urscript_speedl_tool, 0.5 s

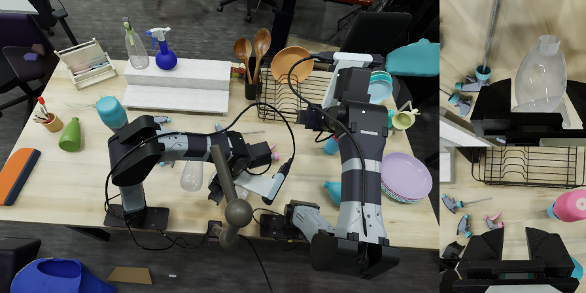R 274 588 425, 3 81 58, 100 0 -5, 39. L 35 805 312, -5 100 8, -55 4 -83, 92. Camera 849, 1 87 49, 100 -1 0

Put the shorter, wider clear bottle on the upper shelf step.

speedl(in_tool([0.000, 0.000, 0.000, 0.00, 0.00, 0.00]), a=5) # right
rq_move(147) # right
speedl(in_tool([-0.007, 0.009, 0.003, -0.02, -0.02, 0.01]), a=5) # left
rq_move(0) # left
